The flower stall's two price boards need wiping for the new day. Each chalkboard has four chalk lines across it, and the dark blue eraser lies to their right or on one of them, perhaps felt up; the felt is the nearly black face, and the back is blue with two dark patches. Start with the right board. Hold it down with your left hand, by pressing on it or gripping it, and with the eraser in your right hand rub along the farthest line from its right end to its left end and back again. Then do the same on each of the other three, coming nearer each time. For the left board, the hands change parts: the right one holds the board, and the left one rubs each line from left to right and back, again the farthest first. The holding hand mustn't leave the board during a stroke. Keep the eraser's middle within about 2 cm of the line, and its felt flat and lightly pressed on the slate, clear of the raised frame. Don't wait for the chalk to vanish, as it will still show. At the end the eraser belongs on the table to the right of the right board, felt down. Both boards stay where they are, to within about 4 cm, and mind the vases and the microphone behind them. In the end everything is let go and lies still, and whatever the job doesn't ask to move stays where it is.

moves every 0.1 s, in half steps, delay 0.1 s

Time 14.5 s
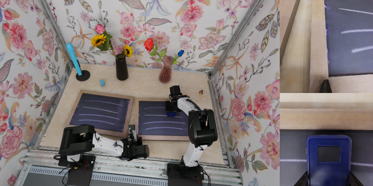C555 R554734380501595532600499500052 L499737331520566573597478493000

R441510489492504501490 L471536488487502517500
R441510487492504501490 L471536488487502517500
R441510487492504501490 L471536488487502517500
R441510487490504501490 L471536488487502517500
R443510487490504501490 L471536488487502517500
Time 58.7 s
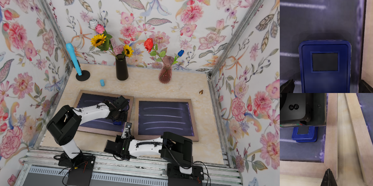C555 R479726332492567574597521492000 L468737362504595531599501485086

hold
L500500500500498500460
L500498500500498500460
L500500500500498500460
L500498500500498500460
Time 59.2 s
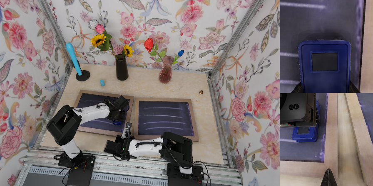C555 R479726332492567574597521492000 L468737362504595531599501484052

L500498500500498500460
L500500500500500500460
L500500500500500500460
R497510508 L500476500
R491520517 L500454500
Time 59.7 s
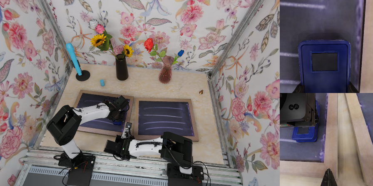C555 R479726332492567574597521492000 L468737362504595531599501484051

R490528519 L487438507
R487536515 L475426516
R489538507 L450440528
R490536503 L433460534
R494528503 L446476527
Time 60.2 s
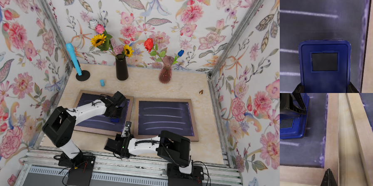C555 R478729334492567574597521492000 L460729366503595530599501488051

R494528503 L446486523502508500490
R494530501 L444490523502510500490
R496528500 L456488520504510500490
R496528500 L448484529506510497490
R496528500 L447484533508512497490
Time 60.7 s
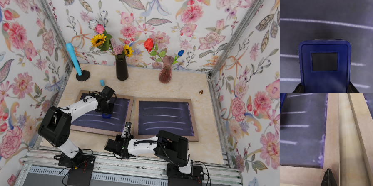C555 R478732335492567574597521492000 L449730370501596528599502490051

R496526500 L458482530508510497490
R500526498498500496500 L451484534508510497490
R502526496496500494500 L449484536508512497490
R502524496496498494500 L459484532508510497490
R503526494496498494500 L451484538508510497490
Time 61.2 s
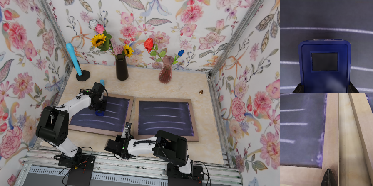C555 R478733334492567573597521492000 L436730375501596528599502489051

R505530492493498493500 L449486542508512497490
R507528493495500492500 L461486539508510497490
R507528493495500492500 L452488546508510497490
R505528494495500492500 L450488548508512497490
R505528494495500492500 L462486545508510497490
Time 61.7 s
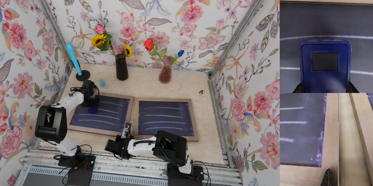C555 R478734334492568573598521492000 L425731380501596528599502489051

R505526494496500494500 L452486546508510499490
R503526494496500494500 L452486548508510499490
R503526494496498494500 L460488544508510497490
R505526494496498494500 L455490540508508499490
R507526493494498495500 L465490535508510497490
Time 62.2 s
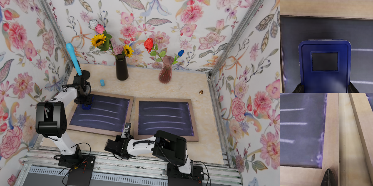C555 R478734335492567574598520492000 L412731386501596528599502489051

R507524491492498495500 L467488537508510497490
R507524491492498495500 L469488537508510497490
R507524489492498495500 L484486529508510499490
R507524489492498495500 L494494523506508497490
R507524491492498495500 L500500520506508497490
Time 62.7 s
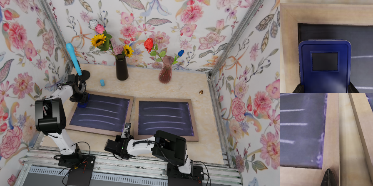C555 R478734335492566574598520492000 L406731390502596529599502488051

R507524489492498495500 L498506520506506497490
R507524489492498495500 L496506522508506499490
R507524489492498495500 L494504523508504499490
R507524491492498495500 L496506520508504497490
R507524491492498495500 L496508518506504497490
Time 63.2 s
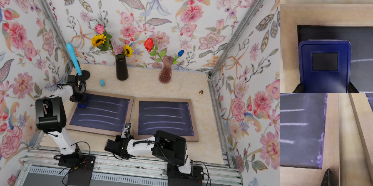C555 R478734335492566574598520492000 L405734391502596529599502487051

R507524489492498495500 L499504516506504497490
R507524489492498495500 L501500514506506497490
R507524491492498495500 L503498512506506497490
R507524489492498495500 L503496512506504497490
R507524489492498495500 L505498510504504498490
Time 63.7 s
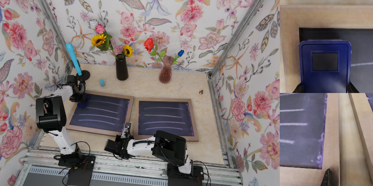C555 R478734335492566574598520492000 L404735392502596529599502487051

R507524491492498495500 L505498510504504498490
R507524491492498495500 L503498508
R507524489492498495500 L503498506
R507524489492498495500 L500498504
R507524491492498495500
